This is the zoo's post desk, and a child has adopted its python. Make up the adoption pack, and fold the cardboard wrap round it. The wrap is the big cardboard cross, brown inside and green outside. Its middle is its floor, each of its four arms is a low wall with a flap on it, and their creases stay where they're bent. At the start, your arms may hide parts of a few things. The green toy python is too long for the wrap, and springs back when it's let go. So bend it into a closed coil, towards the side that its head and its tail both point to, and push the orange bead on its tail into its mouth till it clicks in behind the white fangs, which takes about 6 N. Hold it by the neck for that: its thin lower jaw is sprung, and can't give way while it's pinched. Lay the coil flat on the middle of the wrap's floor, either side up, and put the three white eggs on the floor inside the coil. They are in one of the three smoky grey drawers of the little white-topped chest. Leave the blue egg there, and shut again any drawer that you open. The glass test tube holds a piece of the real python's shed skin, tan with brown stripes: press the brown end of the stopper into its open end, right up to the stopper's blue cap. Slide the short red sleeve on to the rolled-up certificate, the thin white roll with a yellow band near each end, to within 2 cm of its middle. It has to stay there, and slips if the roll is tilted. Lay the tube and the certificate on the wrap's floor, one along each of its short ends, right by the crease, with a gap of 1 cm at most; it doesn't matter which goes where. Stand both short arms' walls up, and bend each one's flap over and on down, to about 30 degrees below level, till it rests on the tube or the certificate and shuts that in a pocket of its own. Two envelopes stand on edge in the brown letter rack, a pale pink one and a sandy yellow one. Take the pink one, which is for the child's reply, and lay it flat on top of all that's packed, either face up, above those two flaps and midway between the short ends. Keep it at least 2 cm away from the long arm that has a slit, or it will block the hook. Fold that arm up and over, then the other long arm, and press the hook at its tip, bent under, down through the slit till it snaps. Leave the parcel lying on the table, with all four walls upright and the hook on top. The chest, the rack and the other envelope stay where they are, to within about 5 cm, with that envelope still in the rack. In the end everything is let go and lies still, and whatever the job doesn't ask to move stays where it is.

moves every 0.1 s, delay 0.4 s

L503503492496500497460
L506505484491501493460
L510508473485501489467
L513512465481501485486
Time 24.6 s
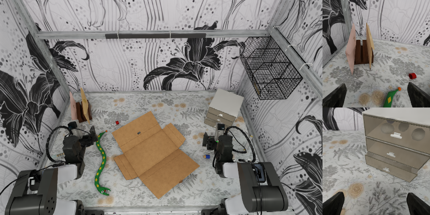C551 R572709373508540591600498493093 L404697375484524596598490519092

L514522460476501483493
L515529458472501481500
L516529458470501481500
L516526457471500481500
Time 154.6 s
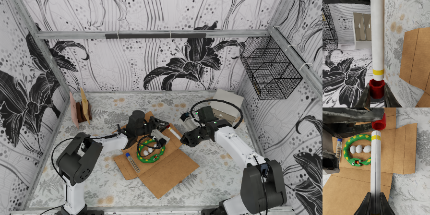C551 R526696356444580520572534561013 L511695378586533539474594478020

R496501509
R495501511
R496502509
R498502507
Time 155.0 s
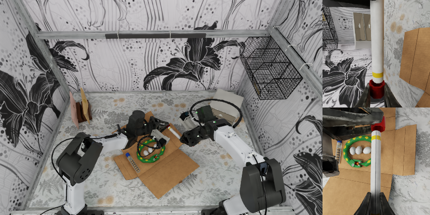C551 R526696356444580521572534561013 L511695378586533539474594478020

R499501505 L502500498
R499501505 L502500498
R499501505 L502500498
R499501505 L502499498
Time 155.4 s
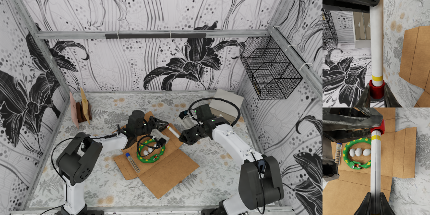C551 R525696358444580520572534560013 L510696379586533539474594478020

R499501504 L502499498
R500501502 L502499498
L501499499
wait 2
L503499496500500500509
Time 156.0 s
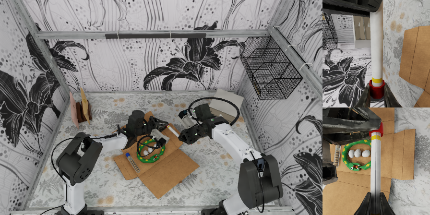C551 R524696359445580521572534561013 L510696379586533539474594478020

L506499494
L507499492
L507499491
L506498492
L505497493
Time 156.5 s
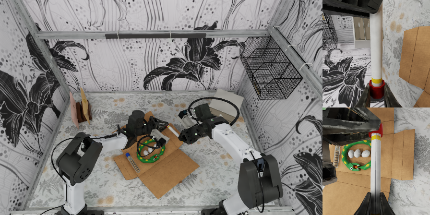C551 R524696359445581521572533561013 L511696378586533538474594478020

L506496492
R499498501 L506495491
R499498501 L506495491
R498498501 L506494491499497499500
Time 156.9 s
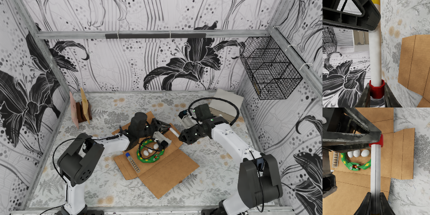C551 R525697359445581521573533560013 L514697375587534537473594479020

R498498501 L505494492499497499500
R499498501 L505495492499497498500
R499498500 L502495495499497498500
R499498500 L502495495499497499500
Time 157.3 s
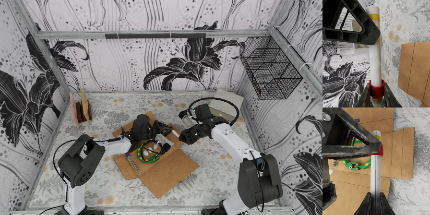C551 R525697359446581521573533560013 L516697372587534537472594479020

R499498500 L502495495
R499498500 L503495494
L503496494
L503496494
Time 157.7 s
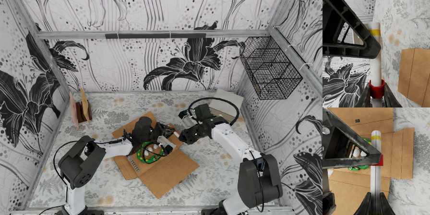C551 R525697359446581521573533560013 L518697370587533537473594479020

L502496494
L501496496
L499496498
L498496500
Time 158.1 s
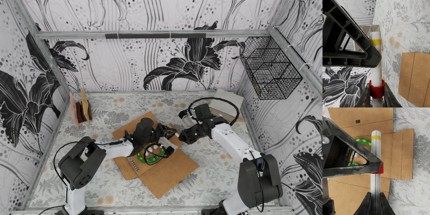C551 R525697359445581521573533560013 L520696368587533537473594479020

L498496500
L498496500
L498496500
L498496501
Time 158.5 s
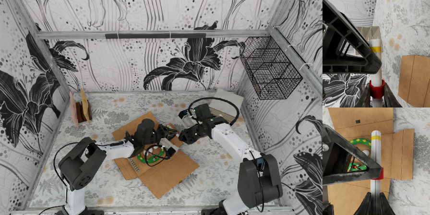C551 R525697359445581521573533560013 L521696367587534537473594479020

L498497501
L499497501
L499498501
L500498501
L500498500
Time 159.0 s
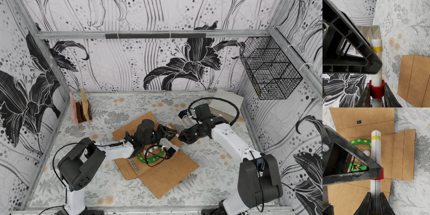C551 R524696359444580521572534560013 L520696367586534538473594477020

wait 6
L500499500501501499514
L500499500501501499513
L501499500501501499507
L502498500
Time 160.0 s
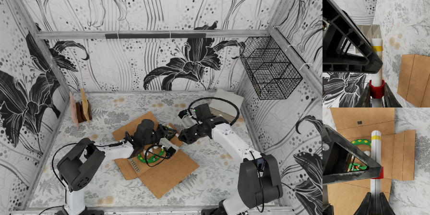C551 R524696359444580521572534561013 L520696367586534539474594477020

L502498500
L502499500
L494497496
L486495493
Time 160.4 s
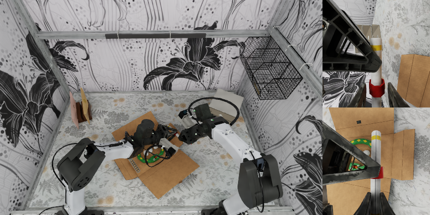C551 R524697359445581521572534560013 L520696367586534539474594477033

L477492489
L471487489
R496506504501501496490 L459493484497497502500
R493513508503502492490 L450503476492496505500
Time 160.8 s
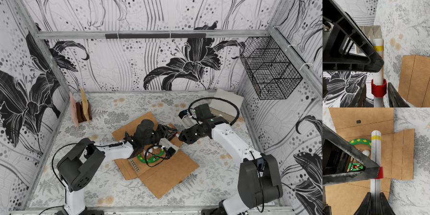C551 R524697359445581521572534560013 L519696365586533538474594477033

R487522514507503488490 L443514468487494507500
R483531521510504486490 L440520465484493509500
R483539525511506484490 L439525464482492509500
R486545525511508483490 L438528463480491510500
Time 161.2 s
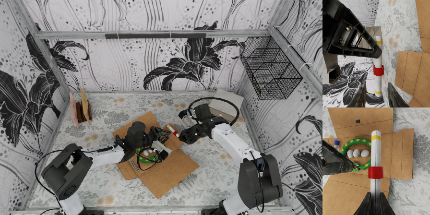C551 R524697359447582522573530561013 L508691359586533539475594476033

R491540522509508485490 L437531462479490510500
R495532520508508488490 L437533460478490511500
R500522515506507492490 L437535458478489511500
R501516510504506495490 L436537457477489511500
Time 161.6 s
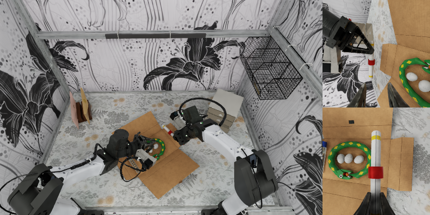C551 R517704364459586532576513564013 L489692347581542541472589465033

R502514505501504497490 L435541456475488512500
R501515501499503498490 L435544455474488512500
R501516499498502499490 L441554461473488513500
R500516499498502499490 L446562467472488513500
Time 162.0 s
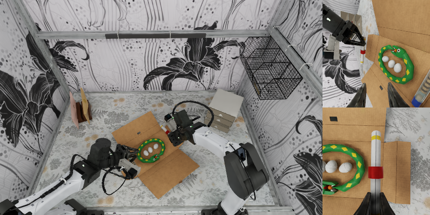C551 R515708368469586540579500561013 L470696336573551545472583451033

R500514498 L464561480475491511500
R500509499 L479556490479493509500
R499503500 L491536495486497506500
L495519499493498504500
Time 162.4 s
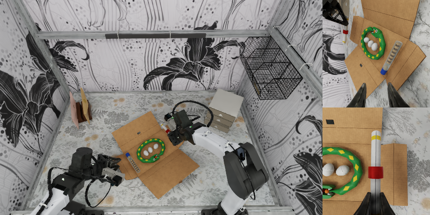C551 R516710369470586541580500560013 L450704329561563548477572435033

L497506500498499503500
L497504499
L497505497497499502500
L497506496496499502500
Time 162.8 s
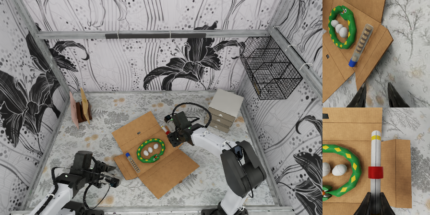C551 R515712369471587541581500559013 L445718327553575538477557421033

L498506496496499501500
L498504496497500501500
L499503497
L499502497
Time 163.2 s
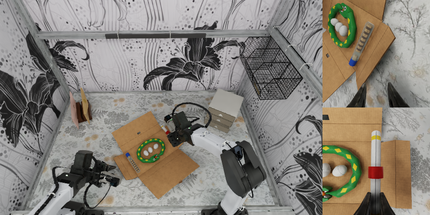C551 R515712369471586541581500559013 L445717328553575540477558422033

L499501498
L500501499
hold
hold
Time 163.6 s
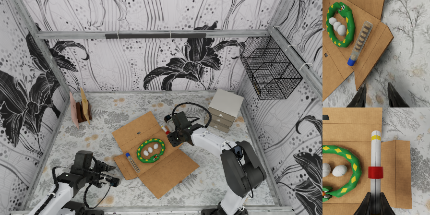C551 R515712369471586541581500559013 L445718327552576539477557421033

hold
R501512498
R500521498501500500490
R500523498
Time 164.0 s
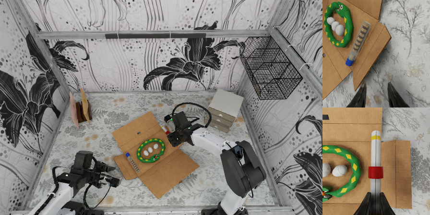C551 R515712369471586541581500559013 L445718326552576538476556421033

R498519502
R496510507504501503490
R496507509505501503490
R496506507505501503490
R497505506504501503490
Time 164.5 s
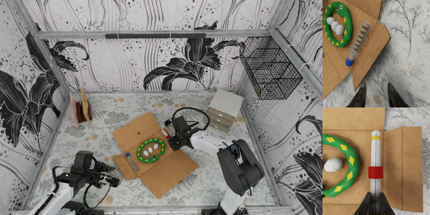C551 R516721366472588537581500559013 L445718326552576538476556421033

R497504506503501502490
R497503507503501502490
R497504506503501502490
R498505505
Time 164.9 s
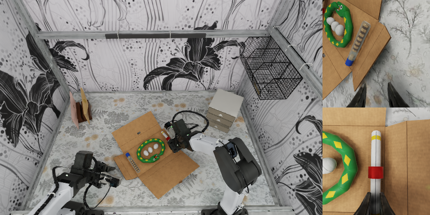C551 R516724366471587539581500559013 L445718326552576538476556421033

R498502504
R499501504
R499501502
R500500502
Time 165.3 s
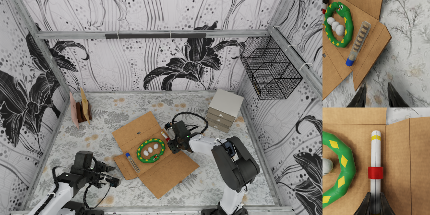C551 R516726367470586541581500559013 L445718327552576539476556421033

hold
hold
R500500501500500500514 L500500500500500500466
R500500501500500500509 L500500500500500500466
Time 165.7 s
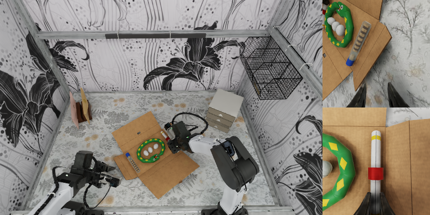C551 R515727367470586542581500559013 L445718327552576539476556421033

R500500501500500500506 L500500500500500500489
hold
hold
hold
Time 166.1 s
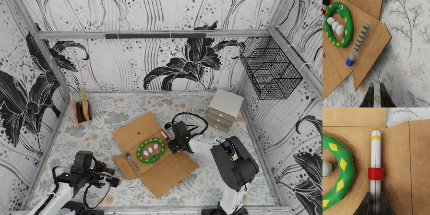C551 R515727367470586542581500559023 L445718327552576539476556421000

hold
R500490501
R500481501
R500470501
R499458503
R506447510497498505500
R513443516491496509500
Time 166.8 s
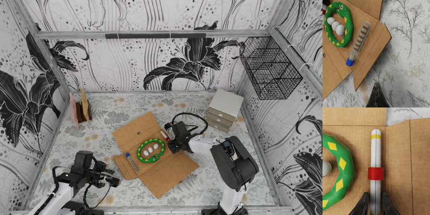C551 R516727367470586541581500559022 L445718327552576539476556421000

R521451519484494512500
R524463514479491513500
R521490506474487514500
R518512499471485515500
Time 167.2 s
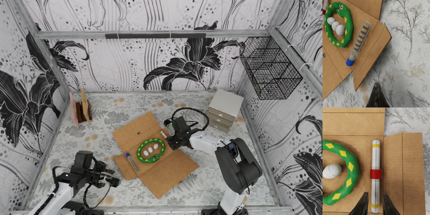C551 R516715372468586540581503558022 L445718327552576539476556421000

R517530496470485517500
R516536498472485519500
R510530497477487518500
R506521496482488517500
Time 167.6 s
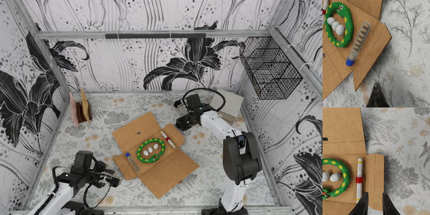C551 R526706384456586525578523559022 L445718327552576539476556421000

R499504490488491513500
R494493488493493510500
R492488487496495507500
R493488490497497506500
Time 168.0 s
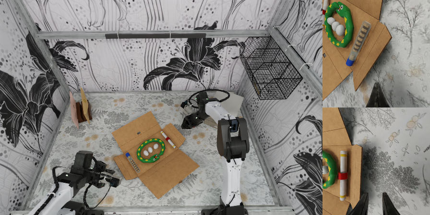C551 R534721389444583501569546556022 L445718327552576539476556421000

R494489492497498505500
R494490493498498505500
R495491494498498504500
R496493496499499503500
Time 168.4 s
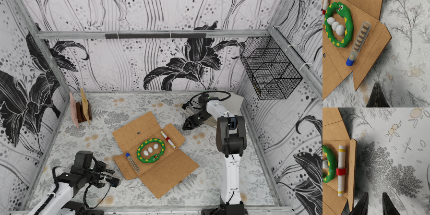C551 R534722388440580496564551557022 L445718327552576539476556421000

R498495498
R499497499
hold
hold
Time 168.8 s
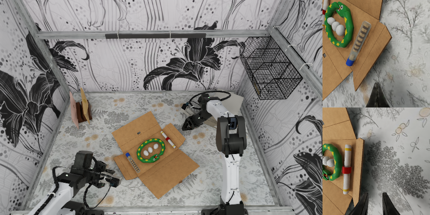C551 R533720387437577493561555557022 L445718327552576539476556421000

hold
R493504499500500499478 L504507502
R486508497500500499479 L507514505
R482514497500500499494 L510519507
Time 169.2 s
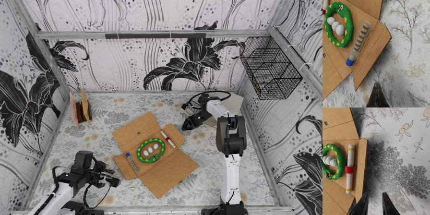C551 R533720386436577493561556557022 L445718327552576539476556421000

R483518497 L510520509
R485508497501501493500 L513505514498497504500
R486498495500502486500 L515492517495496509500
R487492493500501480500 L514481520493496512500
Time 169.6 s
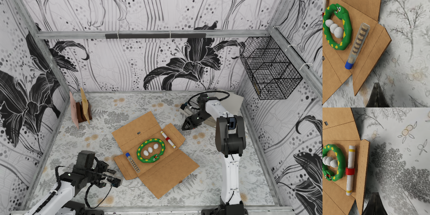C551 R529721385437577491560556557000 L447722327552577536473555421000

R489485493500501477500 L510480518491494514500
R490483492500501475500 L505488511488493517500
R492485491499501474500 L504493506486494518500
R494485488498502473500 L504491506486494519500
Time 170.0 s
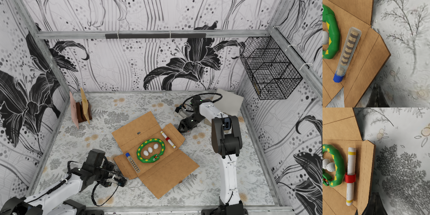C551 R524723383443582490564551557000 L453723330547583530467548419000

R495485488498502473500 L504489505486494519500
R495490486497503477500 L506487506488495516500
R496497483496504480500 L507487506491495512500
R502509485494504485500 L502493502493495508500
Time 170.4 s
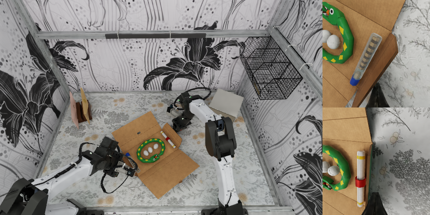C551 R517717381463592490571536560000 L457719335532592521461533414000

R509514492495504488500 L498497498495496505500
R512515500496504491500 L496498497497496503500
R511514503498504493500 L497498498498497502500
R509514504499503494500 L498499498498497501500
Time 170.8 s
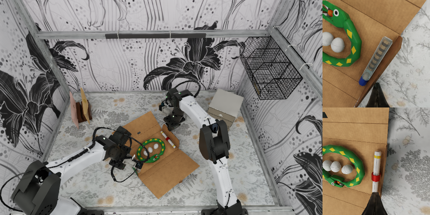C551 R511710377477597490575524562000 L461715338519597513459520411000

R509513504499503495500 L498499498498497501500
R507512503499502495500 L498499498
R506509503499502497500 L498500499
R503504502
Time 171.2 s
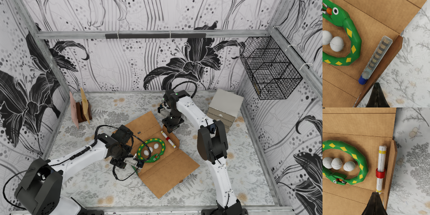C551 R512710376480597488577523560000 L461714338518597513460520410000

hold
R499498501
R499498501
R499498501
